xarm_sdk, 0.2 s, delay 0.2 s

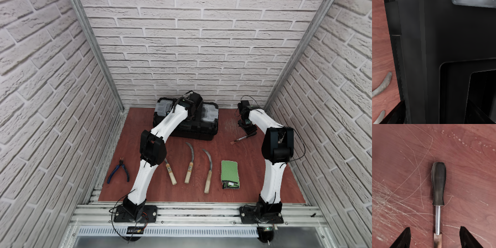R 473 -339 96, 21 -38 -90, -90 -43 -3, 60. L 476 71 176, 44 9 -89, 89 -12 43, 74. Camera -129 75 878, 64 -1 -77, 0 -100 2
right.set_servo_cartesian([473.1, -338.7, 96.4, -178.2, -26.1, -65.0])
right.set_gripper_position(536)
left.set_servo_cartesian([475.7, 70.8, 176.2, 154.1, -7.9, 86.0])
left.set_gripper_position(662)

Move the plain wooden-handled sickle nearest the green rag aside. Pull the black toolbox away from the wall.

right.set_servo_cartesian([471.4, -348.7, 91.2, -179.8, -26.3, -65.9])
right.set_gripper_position(540)
left.set_servo_cartesian([468.4, 53.9, 157.6, 156.5, -7.3, 82.7])
left.set_gripper_position(413)
